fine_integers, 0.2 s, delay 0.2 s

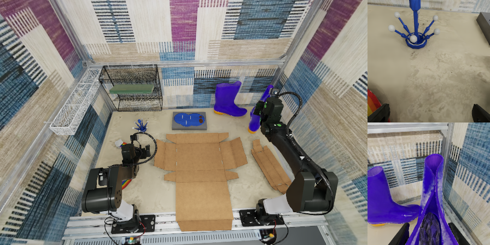R 466 -381 313, 88 -40 -25, -40 -91 2, 43. L 390 311 59, 87 -7 -49, -3 -100 9, 93. Camera -104 67 878, 63 -2 -77, -4 -100 -1
46600,-38103,31265,22470,-4571,17317,4345,39045,31108,5914,26351,292,15292,9260

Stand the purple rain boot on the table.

49614,-40214,27239,21313,-6140,16637,0,39051,31106,5928,26347,289,15298,9260
